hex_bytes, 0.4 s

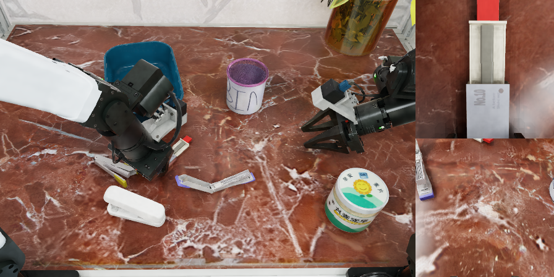R 212 522 455, -84 54 7, 5 -5 100, 38. L -91 554 403, 21 94 26, 78 0 -62, 41. Camera 571, 2 76 65, 100 -2 0

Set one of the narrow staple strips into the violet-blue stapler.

8077F48078178047F298D97983D7C77FC5AD8049E5
